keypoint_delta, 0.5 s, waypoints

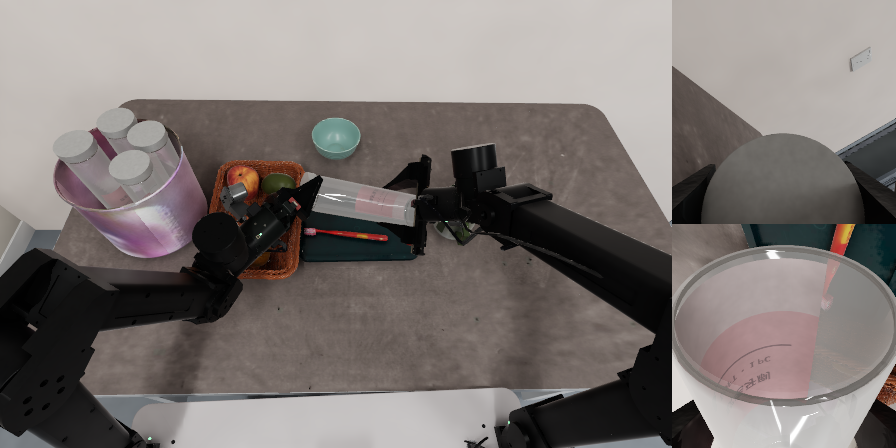R 105 545 378, -71 60 37, -10 43 -90, 61. L -32 492 379, 66 -8 75, 34 -85 -40, 64. Camera 700, 2 85 53, 100 -2 0

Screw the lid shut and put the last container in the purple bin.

R500500501503489523497511475 L501500500487535515515466482
